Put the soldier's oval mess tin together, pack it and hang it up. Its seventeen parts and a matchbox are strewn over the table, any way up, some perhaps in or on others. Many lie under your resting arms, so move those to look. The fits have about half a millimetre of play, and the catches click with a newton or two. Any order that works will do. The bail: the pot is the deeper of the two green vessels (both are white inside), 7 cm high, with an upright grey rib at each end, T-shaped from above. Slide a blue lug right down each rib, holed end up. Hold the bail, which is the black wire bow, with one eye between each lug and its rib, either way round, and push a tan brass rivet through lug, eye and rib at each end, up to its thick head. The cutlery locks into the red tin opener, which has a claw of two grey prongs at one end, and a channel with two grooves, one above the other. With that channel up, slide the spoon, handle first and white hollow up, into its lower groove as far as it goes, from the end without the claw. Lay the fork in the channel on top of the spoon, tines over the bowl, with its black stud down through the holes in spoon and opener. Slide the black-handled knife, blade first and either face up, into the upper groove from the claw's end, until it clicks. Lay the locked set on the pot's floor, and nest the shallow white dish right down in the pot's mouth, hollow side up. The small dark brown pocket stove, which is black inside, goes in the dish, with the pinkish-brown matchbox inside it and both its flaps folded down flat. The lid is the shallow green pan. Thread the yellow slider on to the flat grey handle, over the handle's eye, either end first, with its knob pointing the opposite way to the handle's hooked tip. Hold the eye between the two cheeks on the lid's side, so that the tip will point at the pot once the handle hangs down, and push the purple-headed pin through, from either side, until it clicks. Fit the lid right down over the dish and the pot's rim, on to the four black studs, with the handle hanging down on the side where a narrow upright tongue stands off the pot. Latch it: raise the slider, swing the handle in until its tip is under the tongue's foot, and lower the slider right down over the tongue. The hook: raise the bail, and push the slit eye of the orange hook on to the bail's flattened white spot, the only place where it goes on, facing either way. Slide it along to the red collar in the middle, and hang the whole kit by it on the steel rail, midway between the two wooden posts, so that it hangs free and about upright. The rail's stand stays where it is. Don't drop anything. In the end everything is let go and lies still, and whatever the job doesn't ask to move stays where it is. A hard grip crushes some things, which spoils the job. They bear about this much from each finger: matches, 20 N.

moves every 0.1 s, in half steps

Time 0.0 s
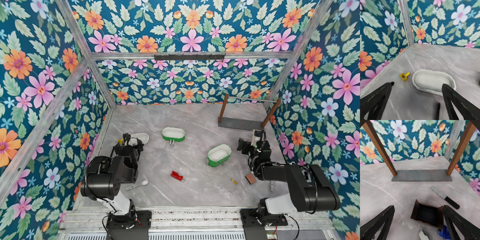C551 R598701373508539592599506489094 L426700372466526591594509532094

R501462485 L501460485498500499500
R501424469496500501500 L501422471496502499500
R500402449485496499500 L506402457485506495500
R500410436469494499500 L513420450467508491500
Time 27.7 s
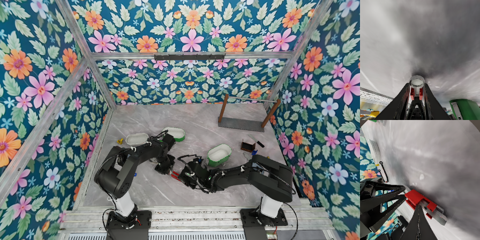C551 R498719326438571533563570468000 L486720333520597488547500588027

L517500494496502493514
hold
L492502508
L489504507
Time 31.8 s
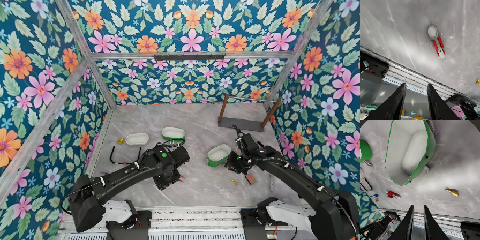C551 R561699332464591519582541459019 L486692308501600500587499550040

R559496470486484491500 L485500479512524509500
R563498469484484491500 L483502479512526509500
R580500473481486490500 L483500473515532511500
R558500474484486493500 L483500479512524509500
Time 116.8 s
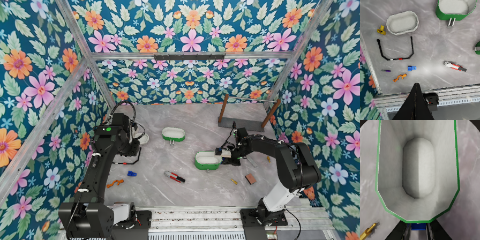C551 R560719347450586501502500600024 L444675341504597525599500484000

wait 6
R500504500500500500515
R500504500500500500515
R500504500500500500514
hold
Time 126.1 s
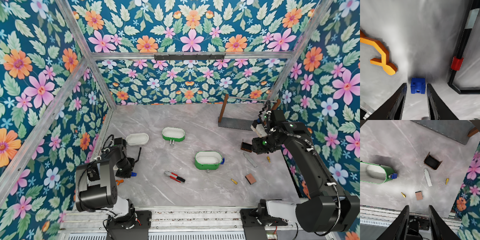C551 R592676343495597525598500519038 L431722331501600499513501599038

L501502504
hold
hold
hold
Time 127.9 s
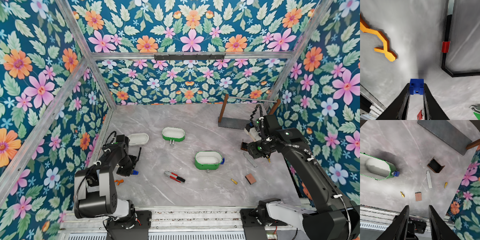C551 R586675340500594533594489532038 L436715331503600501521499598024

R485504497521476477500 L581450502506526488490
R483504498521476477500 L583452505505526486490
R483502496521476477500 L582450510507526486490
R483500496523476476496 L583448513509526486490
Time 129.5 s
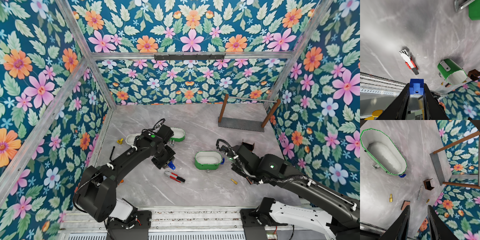C551 R568675333508575566551440562033 L489695334528596503571477566024

R483496498526478478495 L593454511509532484490
R483494498526478478500 L591454512509532484490
R481494498526478478500 L593452511510534483490
R481494498526478478500 L593452509510534483490
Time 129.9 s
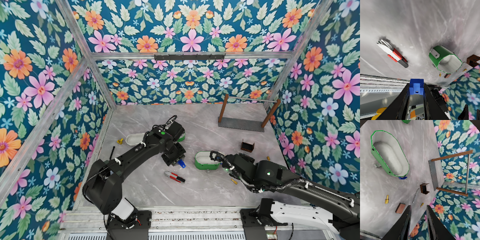C551 R564675331506569572538431562030 L501691335534594501578471555024

R481496498526480480500 L593452509510534483490
R481496498526480478500 L592452507510536483490
R479496499526478478500 L594452507510536483490
R479494499526478478500 L592454507509536484490
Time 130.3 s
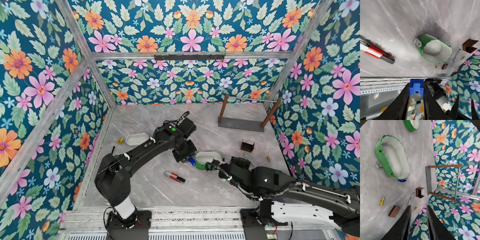C551 R559675329501560580521422559030 L516685336540592498585464539024

R479496497526478478500 L594454505509536484490
R477496497526478478500 L594454505508536482490
R477496497526478478500 L591454501510536481490
R472496494527474475495 L564464500507526486490
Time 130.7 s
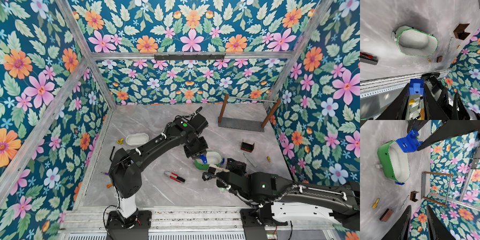C551 R555675328496553585505415553029 L529680337546589494587457525024

R467496491531470472495 L537474500506518490490
R463496490532468470500 L516482498503510493490
R461494491534468469500 L513484501503508495490
R461490491534466471500 L515484503504506493490
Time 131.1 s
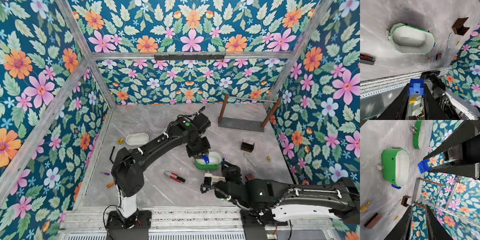C551 R549676325487544589483411542025 L530679336546589492587457522024

R458490489534466471500 L515484505504506493490
R460488489533468474500 L514486505504506493490
R463484490531472476500 L512490506503504495490
R470484493526476481500 L509494504
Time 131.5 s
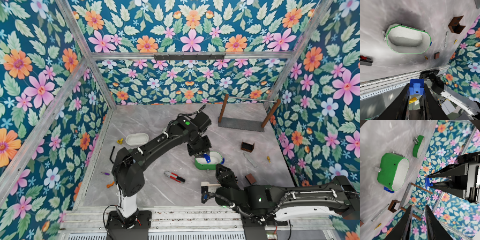C551 R542676323476536590464410526025 L532677337548587492587454519024

R483484496520484489500 L504500501
R487486497519488492495
R487490497517488492494
R486494495516488490500
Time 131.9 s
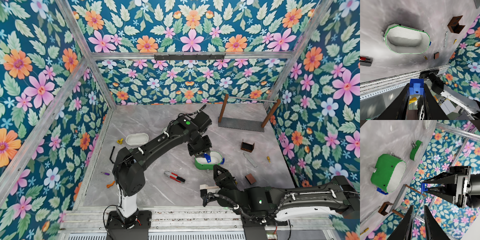C551 R540675322471531590456412516020 L532677337548587492587454519024

R484494493516486490500
R484492491515486492500
R490494494511490495500
R495494497508494498500
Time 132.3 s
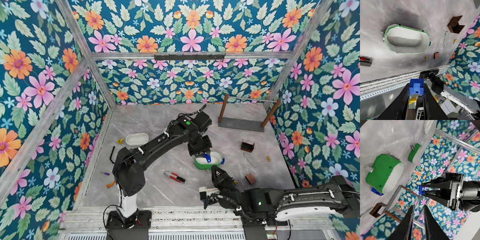C551 R537674321467528590451413509020 L532677337548587492587454518024

R500496498506498501500
hold
hold
R504502499
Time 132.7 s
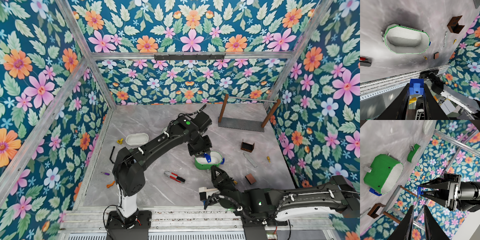C551 R537674321466527590450414507020 L532677337548587492587454518024

hold
R502496501
hold
hold
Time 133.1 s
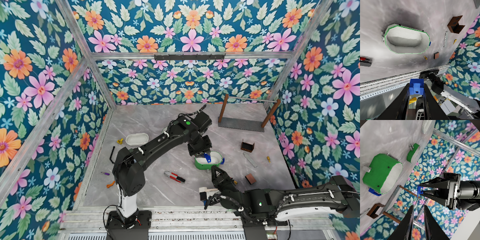C551 R537674321466526590451413506020 L532677337548587492587454519024

hold
hold
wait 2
R496508517
R493512532500498500500
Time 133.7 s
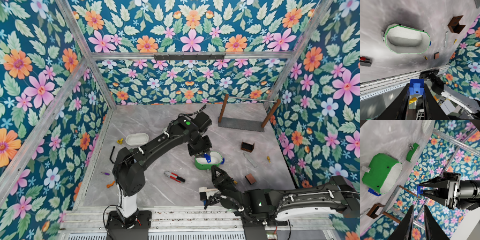C551 R537674322467525591451413506020 L532678337548587492587454519024

R488514536
R481510531499494502500
R472506523499492502500
R472504521497492505500
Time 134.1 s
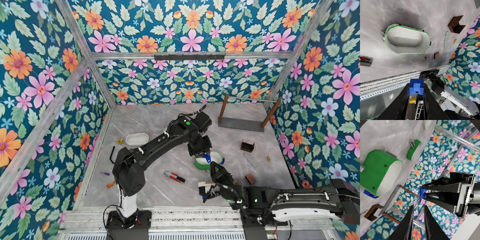C551 R537676327468525591451413507020 L532678337548587492587454519024

R476504520499492502500
R479504517499492502500
R481506517499494502500
R481506517499494502500
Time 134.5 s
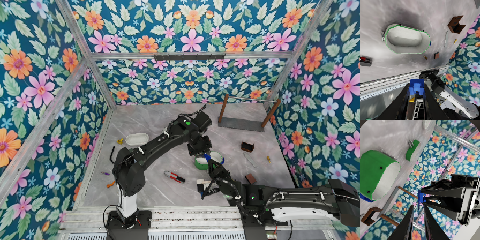C551 R535677330467525591451413506020 L532678337548587492587454519024

R483506514499494502500
R486504509499494502500
R487502505499494502500
R488504503
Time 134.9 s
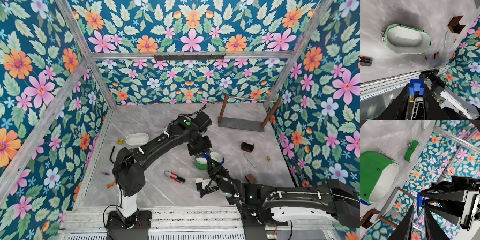C551 R534677331466525591452413506020 L532678337548587492587454519024

R490504502
R492506502
R493506504
R494504501
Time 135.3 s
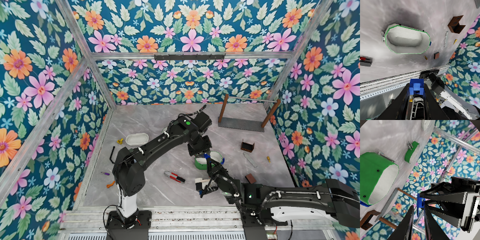C551 R534677332465525590452413506020 L532678337548587492587454519024

R496502501
hold
hold
hold
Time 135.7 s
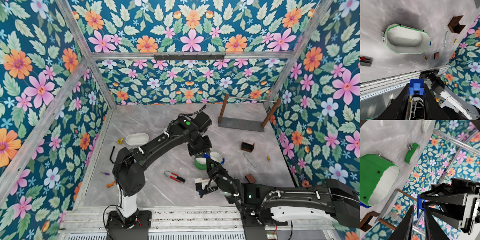C551 R533678332464525590452413506020 L532678337548587492587454519024

R500500502500502500480
R500500502500502500480
R500500502500502500494
R500496500
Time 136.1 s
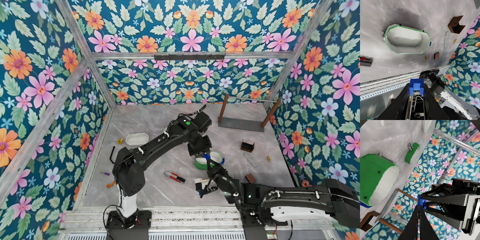C551 R533678332464526590451413506003 L532678337548587492587454519024

hold
hold
hold
hold
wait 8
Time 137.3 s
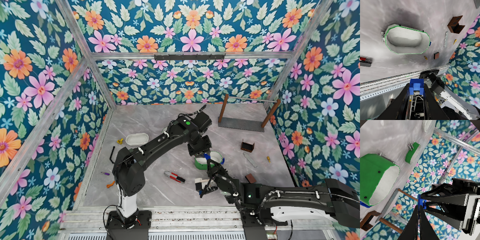C551 R533678332465526590452413506003 L532678337548587492587454518024

L500500500500500500515
L500500500500500500515
L500500500500500500514
hold
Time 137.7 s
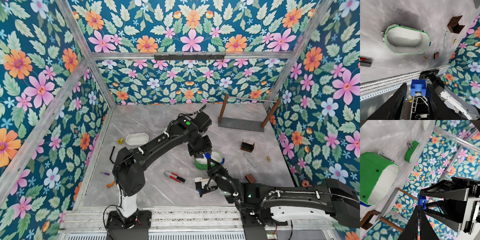C551 R534677332466525591452413506003 L532678337548587492587454518038

R498504499
R498504499
R498504499
R498504499
R498504499
R498504499
R498504499
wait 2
